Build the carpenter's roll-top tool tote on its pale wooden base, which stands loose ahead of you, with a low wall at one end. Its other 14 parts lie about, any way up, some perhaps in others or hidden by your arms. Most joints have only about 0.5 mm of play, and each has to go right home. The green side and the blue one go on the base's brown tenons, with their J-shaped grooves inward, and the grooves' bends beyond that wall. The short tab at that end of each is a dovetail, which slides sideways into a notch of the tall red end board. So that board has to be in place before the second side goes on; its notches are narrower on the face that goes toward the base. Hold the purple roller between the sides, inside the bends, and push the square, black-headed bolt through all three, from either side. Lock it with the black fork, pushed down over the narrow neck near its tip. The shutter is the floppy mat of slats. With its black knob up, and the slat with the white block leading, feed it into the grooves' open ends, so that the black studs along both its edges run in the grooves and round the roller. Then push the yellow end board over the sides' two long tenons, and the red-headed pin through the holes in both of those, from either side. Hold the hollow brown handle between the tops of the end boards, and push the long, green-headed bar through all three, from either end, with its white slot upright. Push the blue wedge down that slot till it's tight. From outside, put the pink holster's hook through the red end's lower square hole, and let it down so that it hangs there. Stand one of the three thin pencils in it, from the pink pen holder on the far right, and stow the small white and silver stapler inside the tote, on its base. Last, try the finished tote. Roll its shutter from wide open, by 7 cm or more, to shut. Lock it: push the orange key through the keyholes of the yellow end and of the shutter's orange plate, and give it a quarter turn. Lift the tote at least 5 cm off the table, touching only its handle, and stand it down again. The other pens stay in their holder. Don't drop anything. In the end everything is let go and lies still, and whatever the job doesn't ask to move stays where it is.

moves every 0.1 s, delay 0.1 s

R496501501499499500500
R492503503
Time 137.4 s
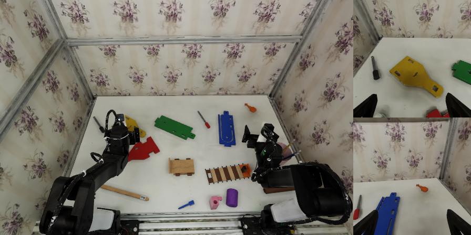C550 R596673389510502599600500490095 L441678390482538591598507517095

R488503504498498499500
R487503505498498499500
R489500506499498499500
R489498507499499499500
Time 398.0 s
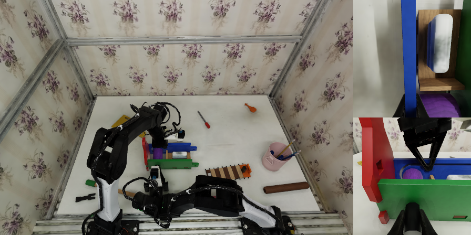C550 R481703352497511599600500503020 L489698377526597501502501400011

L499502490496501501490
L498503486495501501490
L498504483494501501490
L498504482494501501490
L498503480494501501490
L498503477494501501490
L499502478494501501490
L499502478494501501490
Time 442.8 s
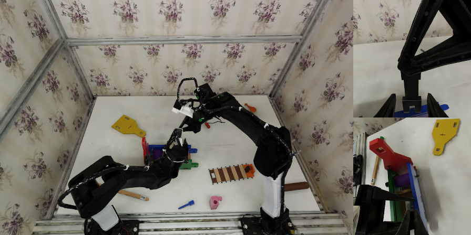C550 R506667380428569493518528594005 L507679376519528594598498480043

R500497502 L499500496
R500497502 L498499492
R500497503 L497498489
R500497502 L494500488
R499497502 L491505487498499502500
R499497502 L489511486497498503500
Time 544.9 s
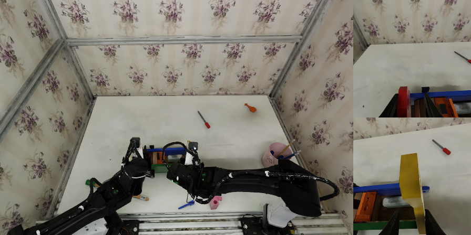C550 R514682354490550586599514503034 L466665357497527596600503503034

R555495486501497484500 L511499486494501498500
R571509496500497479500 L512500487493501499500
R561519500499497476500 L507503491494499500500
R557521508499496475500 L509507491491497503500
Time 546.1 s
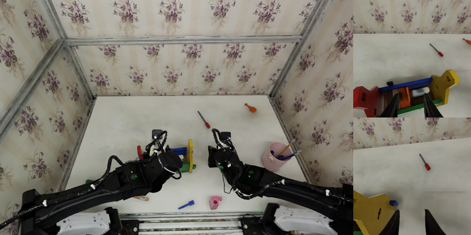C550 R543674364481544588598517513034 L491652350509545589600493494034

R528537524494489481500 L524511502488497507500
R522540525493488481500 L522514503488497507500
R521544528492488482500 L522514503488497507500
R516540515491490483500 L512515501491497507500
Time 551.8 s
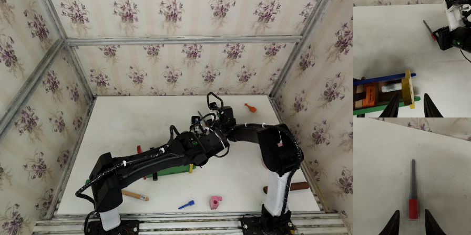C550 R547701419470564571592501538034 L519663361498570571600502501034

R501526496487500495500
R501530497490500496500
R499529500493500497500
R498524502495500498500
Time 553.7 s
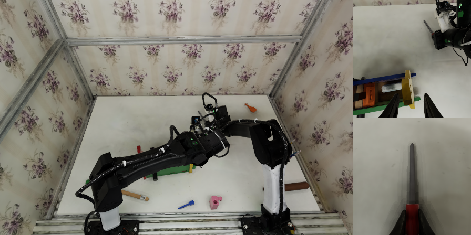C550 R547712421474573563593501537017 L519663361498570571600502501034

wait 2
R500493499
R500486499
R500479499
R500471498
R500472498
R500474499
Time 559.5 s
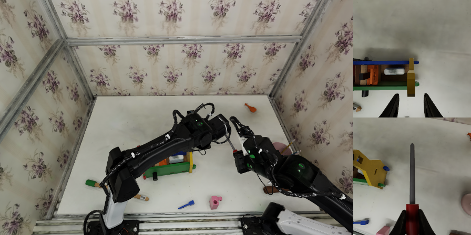C550 R558660342478572566595502530017 L518662360492586550599500516034

R494525475500512498490 L500497499
R493526477501513498490 L500497499
R498522485502513498490 L499497500
R497524487502512498490 L499497500
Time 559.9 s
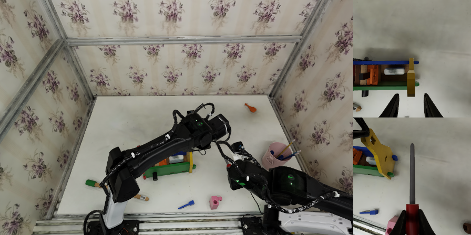C550 R551667331479573565596502529017 L518662360492586550599500516034

R494524487503512499490 L499497500
R490527484503510498490 L500497499
R486530483503509498490 L500497500
R486531486504509499490 L499498500
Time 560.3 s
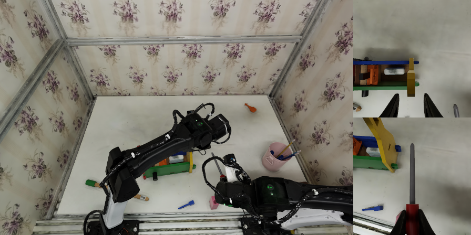C550 R546673325482573566597501525017 L518662360492586550599500516034

R485531487504509500490 L499498500
R491519494505508501490 L499498500
R488520496505507501490 L499498500
R486524497505506501490 L499498500
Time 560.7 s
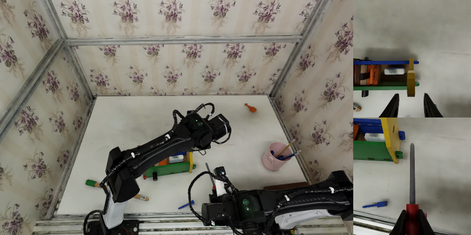C550 R539683319486573566598502519017 L518662360492586550599500516034

R484528495505505499490 L500498500
R483531496504504499490 L500498500
R483529499504504500490 L500498500
R489520502505503500490 L500498500
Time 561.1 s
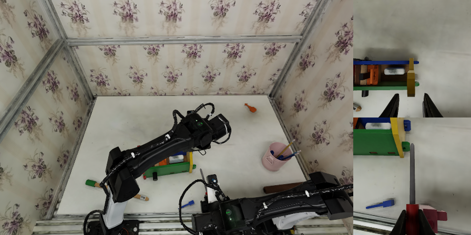C550 R533691316488573567599501517017 L518662360492586550599500516034

R491519504505503499490 L500498500
R492518505505502499490 L500498500
R495516506505502498490
R497515508505501497490
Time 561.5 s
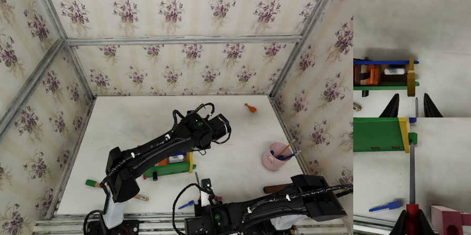C550 R528698315488573567599503515017 L518662360492586550599500516034

R500513510505501497490
R502513512505501496490
R504512511505501495490
R506511513505501495490
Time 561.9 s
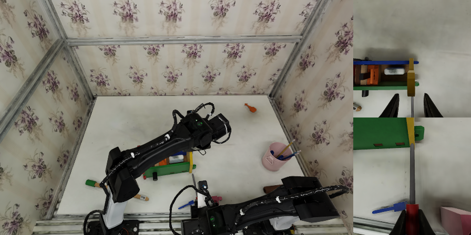C550 R525701315486573567599506514017 L518661360492586550599500516034

R508511513505500494490
R509511514505500493490
R510511514505500493490
R509509512505500493490
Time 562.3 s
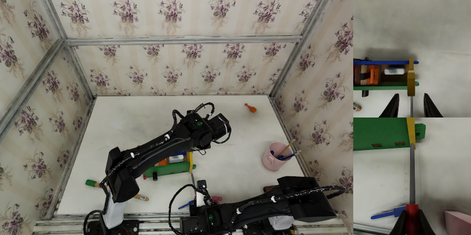C550 R524703317486573567599507513017 L518661360492586550599500516034

R510507510505499493490
R510505509505499493490
R512505509505500493490
R512505509505500492490
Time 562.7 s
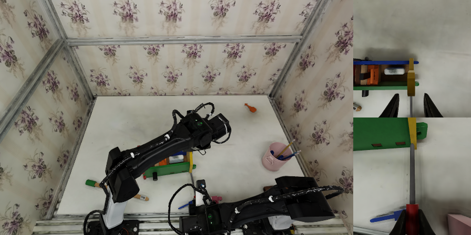C550 R523704317485573567599508514017 L518661360492586550599500516034

R512504509505500492490
R511503507504500493490
R509502504503500495490
R506501502502500497490
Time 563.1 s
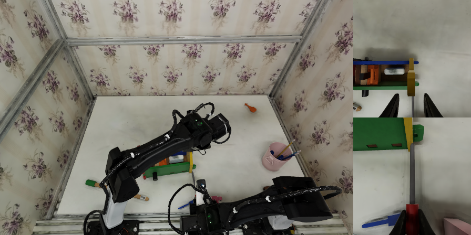C550 R525705319488571569599503514017 L518661360492586550599500516034

R504501501
R502500500
hold
hold
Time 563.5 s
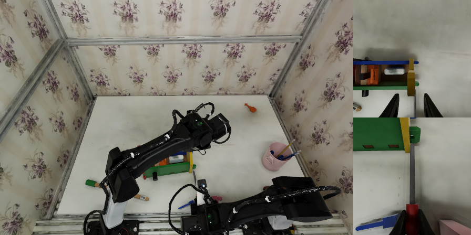C550 R527705320490570571599500514017 L518661360492586550599500516034

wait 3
L499504503
L499509505
L499512507
L499516508
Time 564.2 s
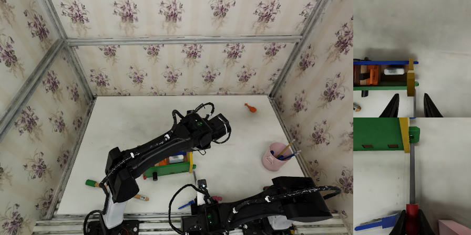C550 R527705320490570571599500514017 L518662360492586550599500515034

L499517510
L500516510
L500515510
L501514510
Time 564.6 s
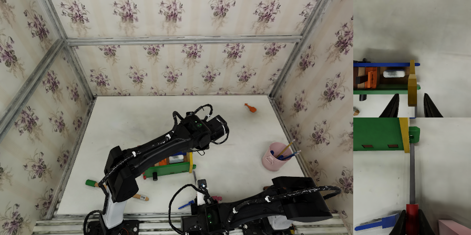C550 R527705320490570571599500514017 L517666362492586550599500516034

L501511507
L501508505
L501506503
L500507503
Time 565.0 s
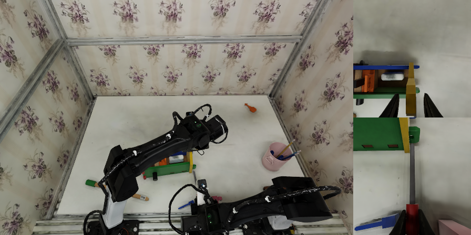C550 R527705320490570571599500514017 L517667363492586551599500516034

L499507502
L499507502
L499505501499501501466
L500502501499501500466
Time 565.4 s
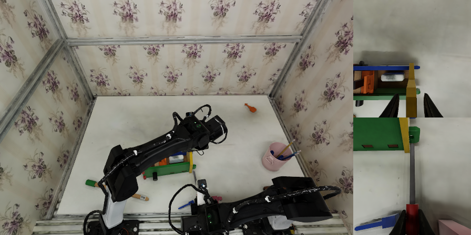C550 R527705320490570571599500514017 L517669364492586550599500516013

L501502500499501500487
L501502500499501500489
L501501500499500499489
L501501500499500499489
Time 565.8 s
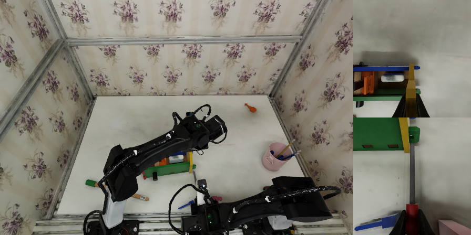C550 R527705320490570571599500514017 L517669364492586550599501515012

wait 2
L499502499499500500490
L497502499499500501490
L496503498
L494503498499500502490
L492504498499500503490
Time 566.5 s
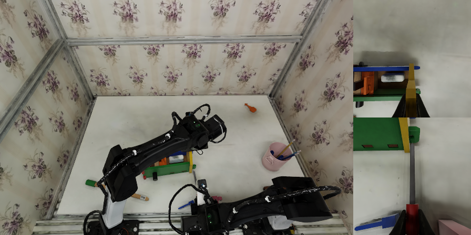C550 R527705320490570571599500514017 L517669364493586550599500515012

L491504498498500504490
L491504498498500504490
L492504498498500505490
L492504497498500505490
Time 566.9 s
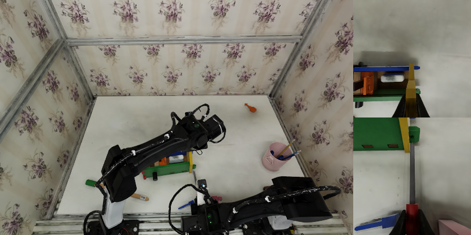C550 R527705320490570571599500514017 L517669364493586550599499515012

L492504498499499505490
L494504498499500504490
L497503498499500502490
L500502498
L502502499500501500490
L501502499
L501502498
L501502498
L501502498
L501502498
L501502498
L500502498
L501502498
L500502499
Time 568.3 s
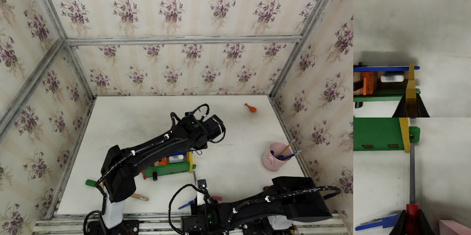C550 R527705320490570570599500514017 L517669364494586550599499515012

L500502499
L500502499
L500502499
L500502499
L500502500
R499500502 L500502499
R499499503 L500502500
R498499505
R498498506
R498497507500499499490
R497497506
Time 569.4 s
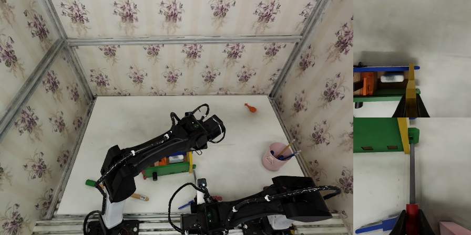C550 R526705321490570570599501513017 L517669364494586551599499514012

R497497504
R498498503
R499499502
R499499502
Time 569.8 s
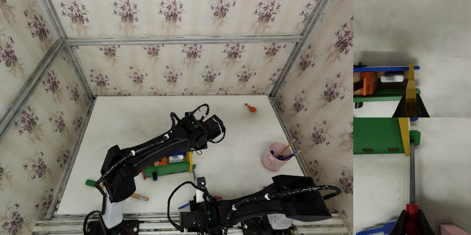C550 R526705322490570570599500513017 L517669364494586551599499514012

R500499502
hold
hold
hold
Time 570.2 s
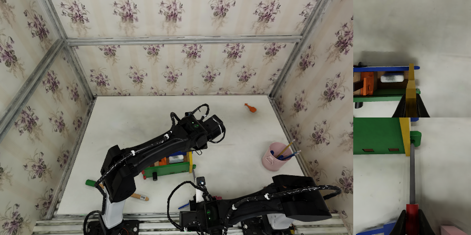C550 R526705322490570570599500514017 L517669364494586551599499514012

hold
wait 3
R500500501
R500500503
R500501504
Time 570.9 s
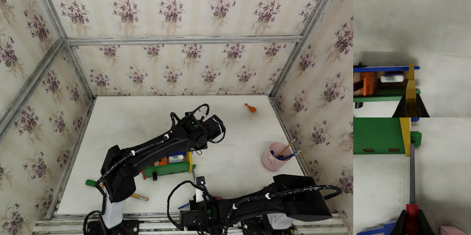C550 R526705322490571570599500514017 L517669364494586551599499514012

R501501505
R501502505
R501502505501500499490
R500503506
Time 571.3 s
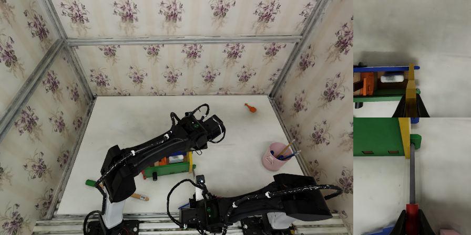C550 R526704324490571570599499514017 L517669364494586551599499514012

R500504507
R500504506
R501504503
R501504502
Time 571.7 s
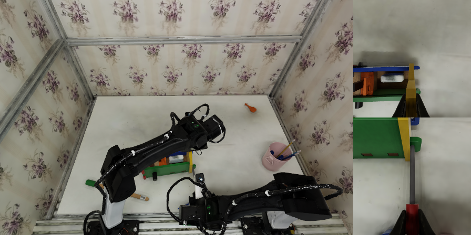C550 R525704325491571570599499514017 L517669364494586551599499514012

R501504501
R501503501
R501503501
R501503501
R501503501
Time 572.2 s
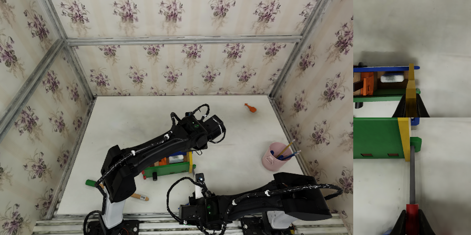C550 R525705325490571570599499514017 L517669364494586551599499514012

R501503501
R501502500
R501502500
hold
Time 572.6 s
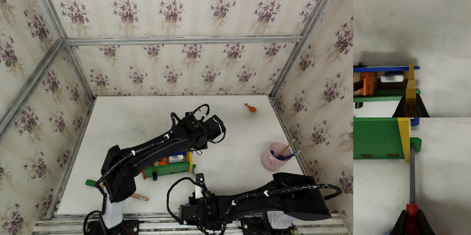C550 R525705326490570571599499514017 L517669364494586551599499514012

R501502499
hold
hold
hold
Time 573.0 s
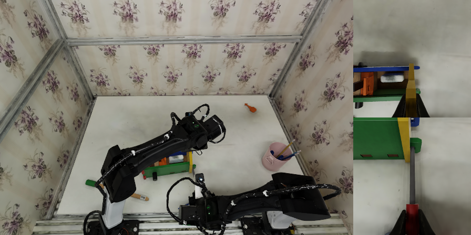C550 R525705326491570571599499514017 L517669364494586551599499514012

hold
R500501502
R500501505
R499501507
R499500509
R499500509
R498500509
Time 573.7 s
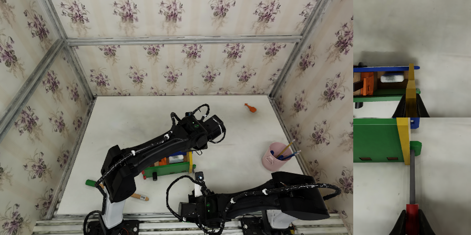C550 R525705328491570571599499514017 L517669364494586551599499514012

R498500509
R498501509
R498501509
R498501509
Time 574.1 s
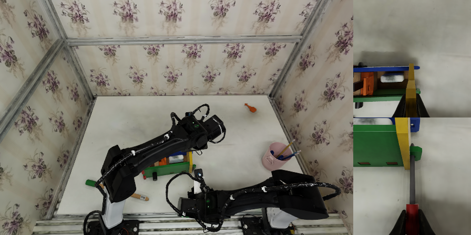C550 R525705331491570571599498514017 L517669364494586551599499514012

R499501509500499501490
R499502509
R499501509
R499500509
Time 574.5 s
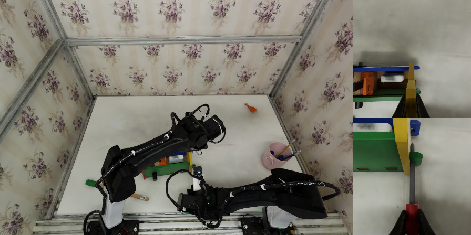C550 R524705334491569572599499514017 L517669364494586551599499514012

R499500509
R499500509
R499500509
R498500509
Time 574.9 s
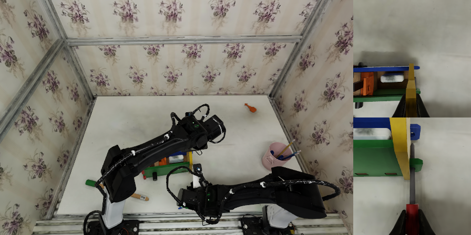C550 R524705336491569572599499514017 L517669364494586551599499514012

R498501510
R498501510
R499501507
R499501504
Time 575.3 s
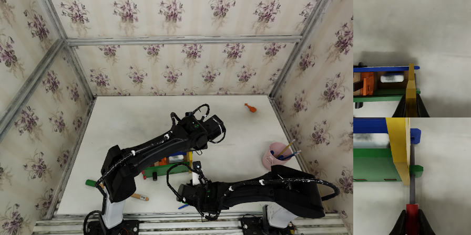C550 R523705339490569572599499514017 L517669364494586551599499514012

hold
hold
hold
R499500504
R499500507499501499490
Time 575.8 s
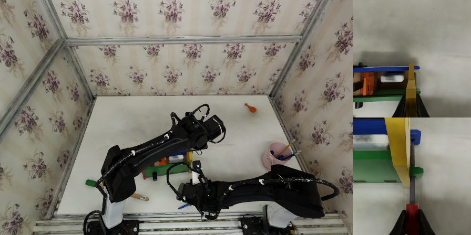C550 R523705340490569572599499515017 L517669364494586551599499514012

R499499508
R499499508500501499490
R499498507
R499498507
